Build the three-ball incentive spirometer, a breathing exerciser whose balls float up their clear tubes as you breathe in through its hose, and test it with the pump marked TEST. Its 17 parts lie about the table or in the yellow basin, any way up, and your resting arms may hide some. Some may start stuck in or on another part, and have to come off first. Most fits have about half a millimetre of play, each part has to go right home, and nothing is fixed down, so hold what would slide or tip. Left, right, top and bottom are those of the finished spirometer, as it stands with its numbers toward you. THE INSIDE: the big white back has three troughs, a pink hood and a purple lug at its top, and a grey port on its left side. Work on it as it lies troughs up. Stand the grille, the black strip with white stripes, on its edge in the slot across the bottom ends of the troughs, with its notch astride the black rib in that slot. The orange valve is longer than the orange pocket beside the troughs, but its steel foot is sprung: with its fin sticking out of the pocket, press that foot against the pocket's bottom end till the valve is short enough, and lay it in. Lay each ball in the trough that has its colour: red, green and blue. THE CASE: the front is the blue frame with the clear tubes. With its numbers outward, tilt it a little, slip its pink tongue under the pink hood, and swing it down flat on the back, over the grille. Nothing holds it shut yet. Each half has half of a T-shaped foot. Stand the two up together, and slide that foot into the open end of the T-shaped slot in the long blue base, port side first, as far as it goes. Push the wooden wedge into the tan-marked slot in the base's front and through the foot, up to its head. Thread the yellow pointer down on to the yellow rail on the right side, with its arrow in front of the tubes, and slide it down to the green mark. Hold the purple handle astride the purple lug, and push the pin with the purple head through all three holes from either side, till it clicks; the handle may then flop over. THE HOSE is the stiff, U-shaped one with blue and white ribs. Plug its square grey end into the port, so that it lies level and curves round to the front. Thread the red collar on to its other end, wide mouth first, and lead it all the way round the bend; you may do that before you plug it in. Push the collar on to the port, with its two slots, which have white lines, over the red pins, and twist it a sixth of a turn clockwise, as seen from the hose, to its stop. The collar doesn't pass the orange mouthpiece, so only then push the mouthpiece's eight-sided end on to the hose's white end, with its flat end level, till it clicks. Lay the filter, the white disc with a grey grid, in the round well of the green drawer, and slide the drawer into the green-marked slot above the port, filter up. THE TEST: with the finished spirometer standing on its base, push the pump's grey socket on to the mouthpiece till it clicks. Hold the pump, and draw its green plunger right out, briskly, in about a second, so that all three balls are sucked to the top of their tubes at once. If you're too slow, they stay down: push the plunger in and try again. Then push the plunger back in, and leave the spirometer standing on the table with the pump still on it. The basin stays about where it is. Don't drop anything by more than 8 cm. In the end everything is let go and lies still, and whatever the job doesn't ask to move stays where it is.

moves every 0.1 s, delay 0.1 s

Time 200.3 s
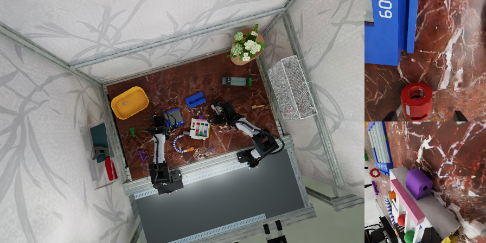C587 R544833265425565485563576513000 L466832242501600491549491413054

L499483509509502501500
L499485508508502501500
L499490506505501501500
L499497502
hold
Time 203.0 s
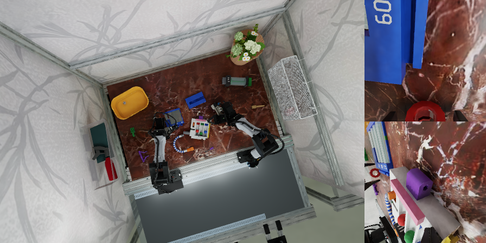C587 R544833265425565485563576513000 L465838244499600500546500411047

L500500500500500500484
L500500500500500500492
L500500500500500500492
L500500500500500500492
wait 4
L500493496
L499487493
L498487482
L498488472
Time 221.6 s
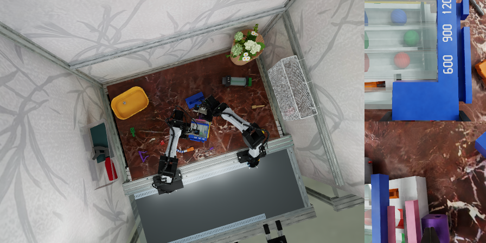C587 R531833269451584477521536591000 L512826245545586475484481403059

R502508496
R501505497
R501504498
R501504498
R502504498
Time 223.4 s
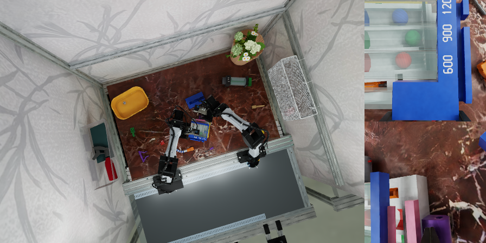C587 R531834269451584477521537590000 L512827245546586476484482403059

R501503500 L500511502
R501503500 L500510502
R501503499 L500510502
R501503499 L500510501
R501503500 L500510501
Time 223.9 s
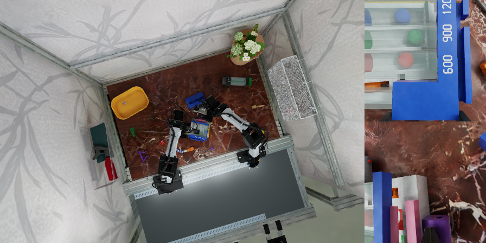C587 R531834269451584477521537590000 L512827246546586477483483403059

R501503499 L499510501
R501503499 L499509500
R501503499 L500506500
R501503499 L500502500
R501503500 L499502500
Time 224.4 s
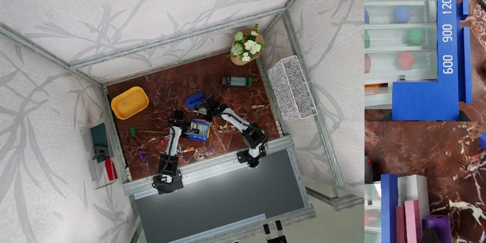C587 R531834269451584477521537590000 L512829246546586476483483403059

R501503499 L499502500
R501503499 L499502500
R501503500 L499502500
R501503499 L498501500
R501503499 L499499500
R501503499 L499497501
R501503499 L499497501
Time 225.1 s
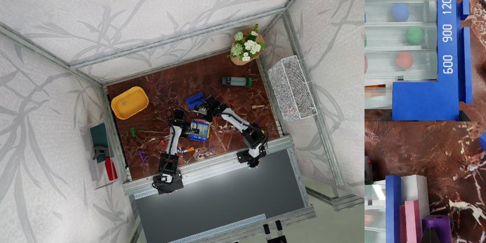C587 R531834269451584477521537590000 L512830246546585475483481403059

R501503499 L499497501
R501503499 L500497501
R501503499 L501497502
R501503499 L502497503
R501503499 L502497504
R501503499 L503497505500499501490
R501503499 L504497505
R501503499 L503498503
R501503499 L503501503
R501503499 L503502503
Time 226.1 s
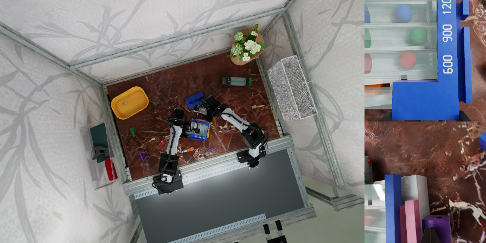C587 R531834269451584477521537590000 L512829247545586476483481403059

R501503499 L503502503
R501503499 L503503503
R501503499 L503503504
R501503499 L502503504
R501503499 L502503503
R501503499 L501502502
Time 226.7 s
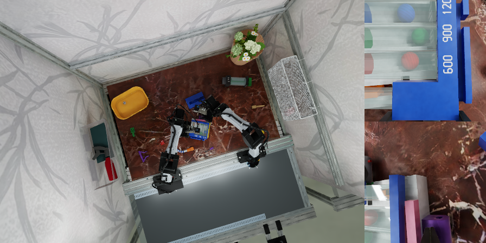C587 R531834269451584477521537590000 L513830247545586475484481403059

R501503499 L501502502
R501503499 L501503502
R501503499 L501503503
R501503499 L501503503
R501503499 L501502503
R501503499 L501502503
R501503499 L501501503
R501503499 L501501503
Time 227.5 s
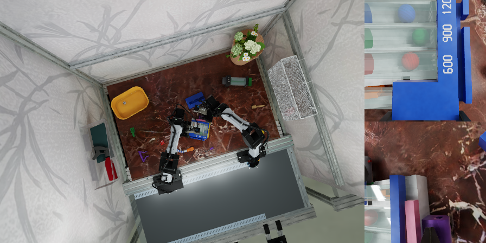C587 R531834269451584477521537590000 L513830247545586475484480403059

R501503499 L502501503
R501503499 L502501503
R501503499 L501501503
R501503499 L502501503
R501503499 L502501503
R501503499 L502501503
R501503499 L501501503
R501503499 L501501503
R501503499 L501501503
R501503499 L501501503
R501503499 L501501502
R501503499 L501501502
R501503499
R501503499
R501504499 L499501502500499500490
R501505499 L498501502500497500490
R501505499 L499502502500497500490
R501505498 L499502502500497500490
R501505498 L499502502500497500490
R501505498 L500502502500496500490
R501505498 L500503502500496500490
R501505498 L500503502500496500490
R501505498 L500503502501497500490
R501505498 L500503503
R501505498 L501503503502497500490
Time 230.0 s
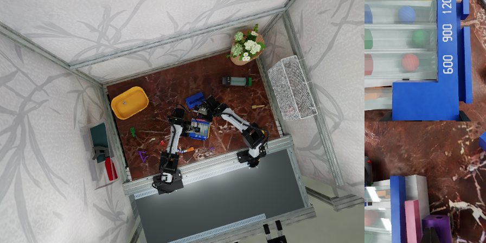C587 R531834269451584477521537590000 L513830247546585474485479403059

R502505498 L501502503502498500490
R502505498 L501502503502498501490
R502505498 L501502503502498501490
R502505498 L501502503502498501490
R502505498 L501503503502498501490
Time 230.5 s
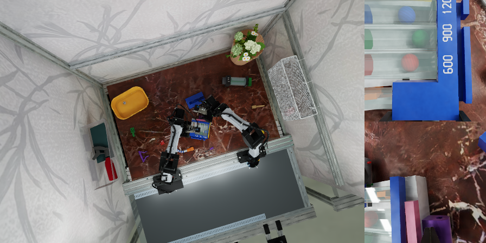C587 R531834269450584477521537590000 L513830247547585474486478403059

R502505498 L501503503503498501490
R502505498 L501503503503498501490
R502505498 L501504503503498501490
R501505498 L501504503503498501490
R502505498 L501504503503499501490
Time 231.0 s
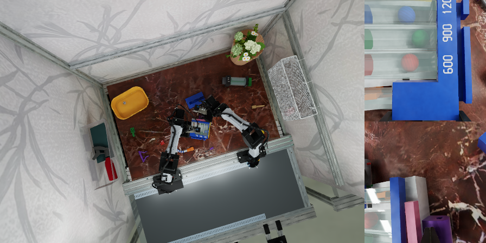C587 R531834269450584477521537590000 L514830247547585475488479403059

R502505498 L501503503
R502505498 L500503503
R502505498 L500503503
R502505498 L500503503
R502505498 L500503503
R502505498 L500503503
R502505498 L500503503
R502505498 L500503504
R502505498 L500503503
R502505498 L500503503
R502505498 L500503503
R502505498 L500503503
R502505498 L500503503
R502505498 L499502503502499502490
R502505498 L498501503
R502505498 L498500503
R502505498 L498501503
R502505498 L498501503
R502505498 L499502503501498502490
R502505498 L499502503
R502505498 L499502503501498502490
R502505498 L499502503501498502490
R502505498 L500502503501498502490
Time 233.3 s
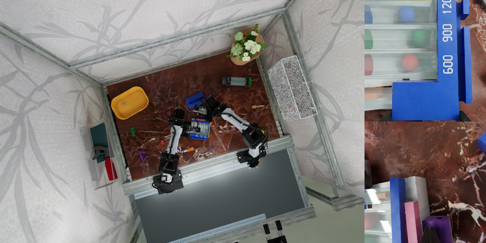C587 R531834269450584477521537591000 L514830247548584476488479403059

R502505498 L500502503502498502490
R502505498 L500502503502498502490
R502505498 L501502503502498502490
R502505498 L501502503502498502490
R502505498 L501502503502498502490
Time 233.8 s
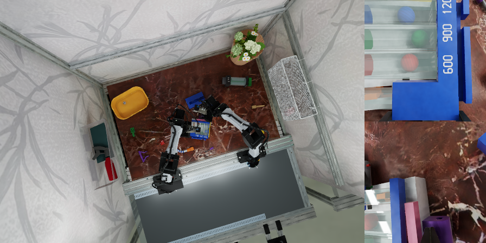C587 R531834269450584477521537591000 L514830247548584476489478403059

R502505498 L501503503502498502490
R502505498 L500503503503498502490
R502505497 L500503503503498502490
R502505497 L500504503503498502490
R502505497 L500504503503499502490
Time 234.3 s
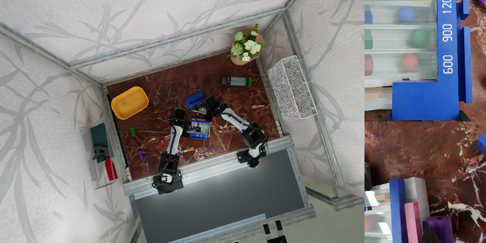C587 R531834269450584477521537591000 L514830247548584476490478403059

R502505497 L500504504503499502490
R502505497 L500504504503499502490
R502505497 L500504504503499502490
R502505497 L500504504503499502490
R502505497 L500504504503499502490
R502505497 L500504504503499502490
R502505497 L500504503503499502490
R502505497 L500504503503499502490
R502505497 L499504503503499502490
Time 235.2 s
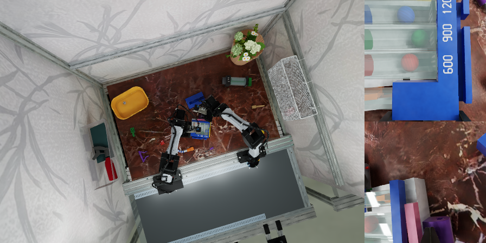C587 R531834269450584477521537591000 L515830247548585477491478403059

R502505497 L499504503503499502490
R502505497 L499504503503500502490
R502505497 L499504503503500502490
R502505497 L499503503503500502490
R502505497 L499503503502500502490
R502505497 L499503503503500502490
R502505497 L499503502503500502490
R502505497 L499502501503500502490
R502505497 L499502500503500502490
R502505497 L498502500503500502490
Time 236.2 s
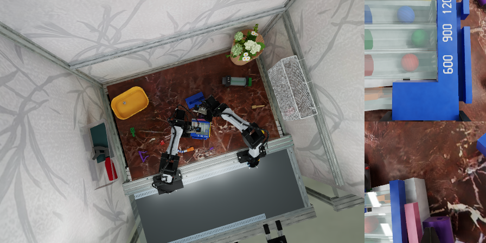C587 R531834269450584477521537591000 L515830247548585477491479403059

R502505497 L498501499503500502490
R502505497 L497501499503500502490
R502505497 L497501499502500502490
R502505497 L496501500
R502505497 L495500500
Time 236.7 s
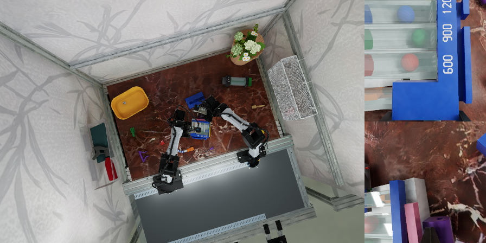C587 R531834269450584477521537591000 L515830247548585479491480402059

R502505497 L496501499502499502490
R502505497 L496501499502498502490
R502505497 L497501499502498502490
R502505497 L498500499501498502490
R502505497 L498500499501497502490
R502505497 L498500499501497502490
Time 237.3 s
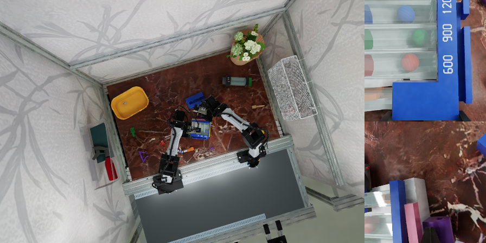C587 R531834269450584478521537591000 L515830247549585480491481402059

R502505497 L498500499501497502490
R503505497 L498500499501497502490
R503505497 L498500499501497503490
R503505497 L498500499501497503490
R503505497 L498500499500497502490
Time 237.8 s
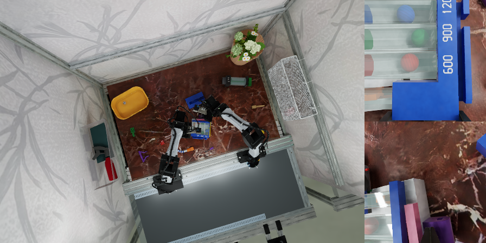C587 R531834269450584478521537591000 L515831246549585481493482402059

R503505496 L498500500501497502490
R503505496 L498500500501497502490
R503505496 L498500500501497502490
R503505496 L498500500501497502490
R503505496 L498500500501497502490
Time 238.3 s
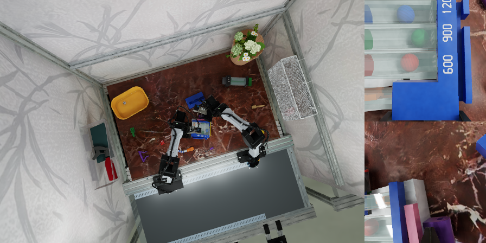C587 R531834269450583478520536591000 L516830246549585481495481402059

R503505496 L498500500501497502490
R503505496 L499500500501498502490
R503505496 L499500501501498502490
R503505496 L499500501501498502490
R503505496 L499500501501498502490
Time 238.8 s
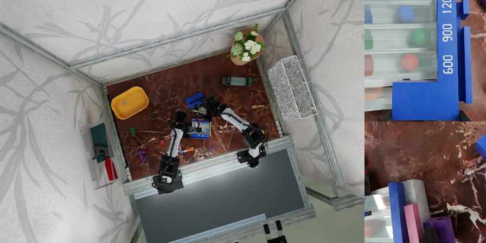C587 R531834269450583478520536591000 L516830246550585482496481402059

R503505496 L499501501502498502490
R503505496 L499501501502498502490
R503505496 L499501501502498502490
R504505496 L498501501502499502490
R504505496 L498501501502499502490
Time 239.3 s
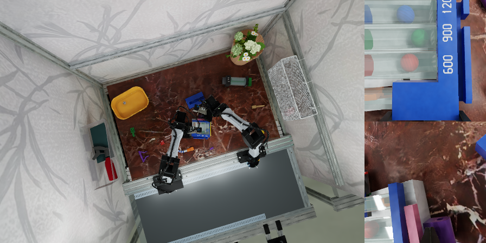C587 R531834269449583478520536591000 L516830246550585482497481402059

R504505496 L498501501502499502490
R504505495 L498501501502499502490
R504505496 L498501501502499502490
R504505496 L498501501502499502490
R504505496 L498501501502499502490
R504505496 L498501501502499502490
R504505496 L498501502502499502490
R504505496 L498501501502499502490
R504505496 L498501501502499502490
R504505496 L498501501502499502490
R504505496 L498501500502499502490
R504505496 L498501499502500502490
R504505496 L498501498502500502490
R504505495 L497501498502499502490
R504505495 L496500499502499502490
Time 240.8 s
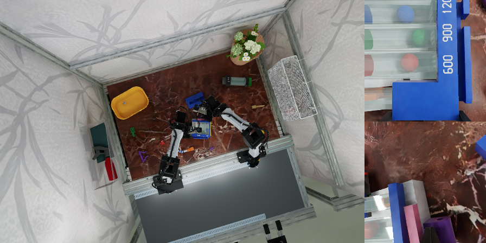C587 R531834269449583478520536591000 L516830246550585483498481402059

R504505496 L495500499502499502490
R504505495 L495500499501499502490
R504505496 L494500499501498502490
R504505496 L494500498501498502490
R504505496 L494500498501498503490
R504505495 L494500498501498503490
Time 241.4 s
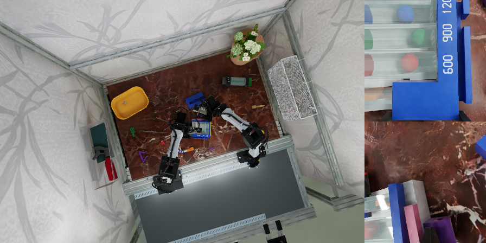C587 R531834269449583478520536591000 L516831246550585484498483402059

R504505496 L494500499500498503490
R504505495 L494500499500498503490
R504505495 L495500499500498503490
R504505496 L496500498
R504505495 L495500499
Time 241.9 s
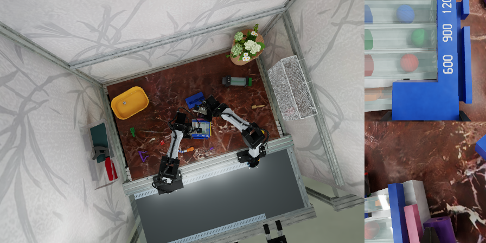C587 R531834269449583478520536591000 L517831246550585485499483401059

R504505495 L495499499
R504505495 L495499499
R504505495 L496499499
R504505496 L497499500
R504505495 L497499500
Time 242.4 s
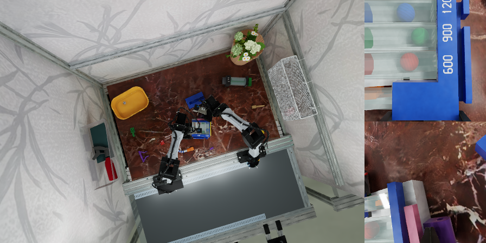C587 R531834270449583478520536591000 L516831246549586486500484401059

R504505495 L498499499
R504505496 L498499499
R504505496 L498499499
R504505495 L498499499
R504505496 L498499499
R504505495 L498499499
R504505496
R504505496
R504505495
R504505496 L499499499
R504505496
R505505496 L501499500499499500490
R505504496
R504504495 L502499500498498501490
R504504495 L502498500
R504504496 L503498501498497501490
R505504496 L504499501498497501490
R505504496 L504499501498496500490
R505504496 L505499502499496500490
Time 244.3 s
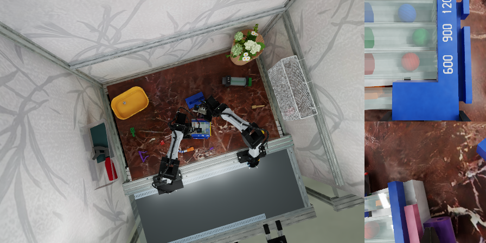C587 R530834269449583478520536591000 L516831246549586486500483401059

R505504496498501497500 L505499502499495500490
R505504496499501497500 L506499502499495500490
R505504496 L505500503499496500490
R505504496 L505500503500497500490
R506504496499500497500 L505500503
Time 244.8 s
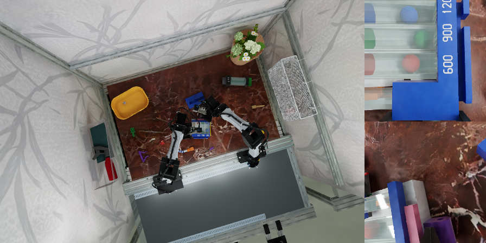C587 R530834269449583478520537591000 L516830246549586486503482402059

R506504496499500497500 L505500503
R506504496499500497500 L504501503
R506504496499500497500 L503501503
R506504496499500497500 L503501503
R506504496499500497500 L503501503
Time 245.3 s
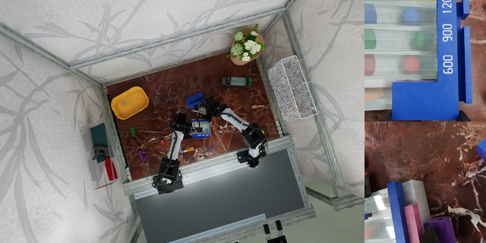C587 R530834269449583478520537591000 L517830246549586486505481402059

R506504496499500497500 L502502502
R506504496499500497500 L502502502
R506504496499500497500 L501502502
R506504496499500497500 L501502502
R506504496499500497500 L501502502
R506504496499500497500 L501502502
R506504496499500497500 L501502502
R506504496499500497500 L501501502
R506504496499500497500 L501501502
R506504496499500497500 L501501502
R506504496499500497500 L501501502
R506504496499500497500 L501501502
R506504496499500497500 L500501502
R506504496499500497500 L500501503
R506504496499500497500 L499501503502501500490
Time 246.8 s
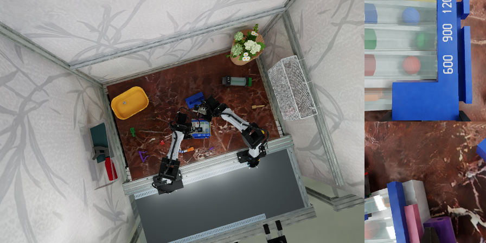C587 R530834269449583478520537591000 L517830246549586486505481402059

R506504496499500497500 L499501503
R506504496499500497500 L499502503
R506504496499500497500 L498502504
R506504496499500497500 L498502504
R506504496499500497500 L498501504
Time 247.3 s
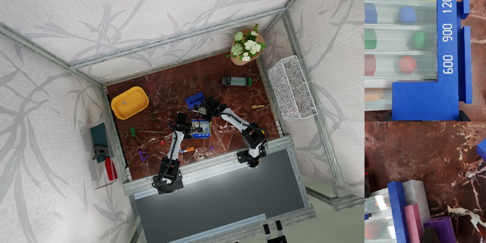C587 R530834269449583478520537591000 L517830246548586486505482402059

R506504496499500497500 L498501504
R506504496499500497500 L498501504
R506504496499500497500 L498501504
R506504496499500497500 L498501504
R506504496499500497500 L499501503
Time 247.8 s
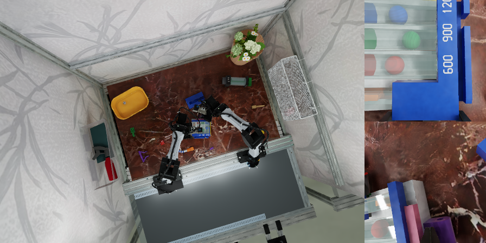C587 R530834269449583478520537591000 L517830246548587486504482402059

R506504496499500497500 L499501503
R506504496499500497500 L499501503
R506504496499500497500 L499501503
R506504496499500497500 L499501503
R506504496499500497500 L499501503
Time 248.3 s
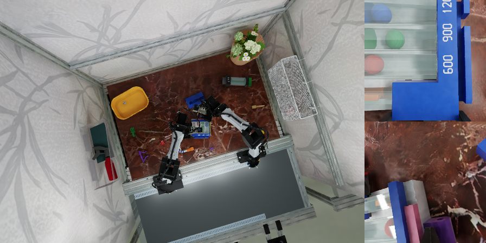C587 R530834269449583478520537591000 L516830246548587486504483402059

R506504496499500497500 L500500503
R506504496499500497500 L500500502
R506504496499500497500 L500500502
R506504496499500497500 L500500502
R506504496499500497500 L500500502
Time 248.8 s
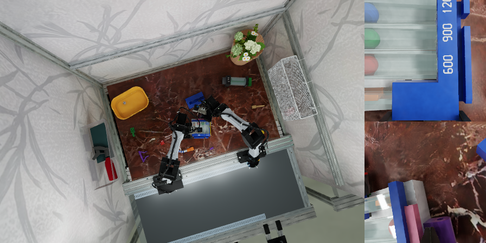C587 R530834269449583478520537591000 L516830246548586486504483402059

R506504496499500497500 L500500502
R506504496499500497500 L500500502
R506504496499500497500 L500500502
R506504496499500497500 L500501502502500500490
R506504496499500497500 L501502502
R506504496499500497500 L501503502504500500490
R506504496498500497500 L502504501504500500490
R506504496498500497500 L502505501506500500490
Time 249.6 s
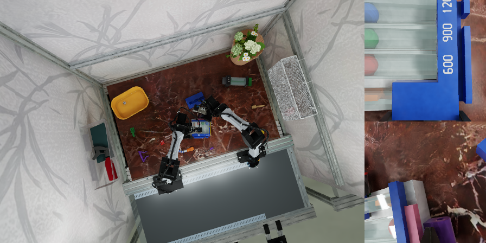C587 R530834269449583478520537591000 L516831246549586487503483402059

R506504495498500497500 L502506501506500500490
R506504495498500497500 L502506500506500500490
R506504495498500497500 L502506500506500500490
R506504495498500497500 L502506500506500501490
R506504496498500497500 L502507500506500501490
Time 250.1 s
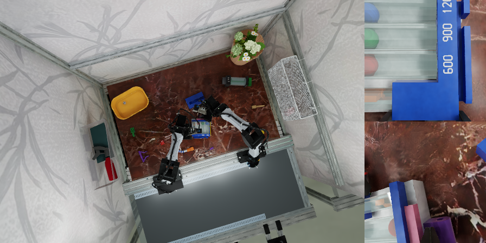C587 R530834269449583478520536591000 L516832246550586492503488401059

R506504495499500497500 L502506500504499501490
R506504495499500497500 L502505500503499501490
R506504496498500497500 L502504500
R506504495498500497500 L502504499
R506504495498500497500 L502503499
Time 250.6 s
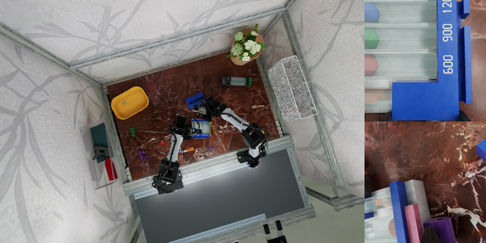C587 R530834269449583478520536591000 L516833246550587494503492400059

R506504495498500497500 L502503500
R506504495498500497500 L502503499
R506504495498500497500 L502503499
R506504495499500497500 L502503499
R506504496498500497500 L502503499
R506504496498500497500 L502503499
R506504495498500497500 L502503499
R506504495498500497500 L502503499
R506500495498500497500 L502503499501499501514
R506496495498500497500 L502503499501499501514
R506492495498500497500 L502503499501500501510
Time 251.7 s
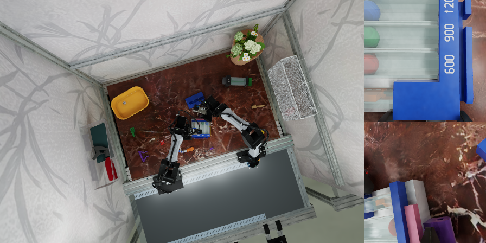C587 R530834269449583478520537591000 L516833247549587496504493400066

R506489496499500497500 L504501494
R506478496499500497500 L500494495
R505468496 L496488495
R505458497498506495540 L490478495
R500448500499512495540 L486468494
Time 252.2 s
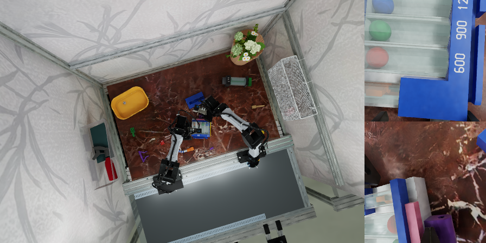C587 R532834269453586477523536590006 L515834248548588498506494400072

R496446500499518495529 L483465505500499493486
R492446501499521496500 L486464516502497487486
R489446509502522497500 L489471525503494481492
R488447517505524498500 L494479525501494477500
R488450520507519502500 L503489511497498479500
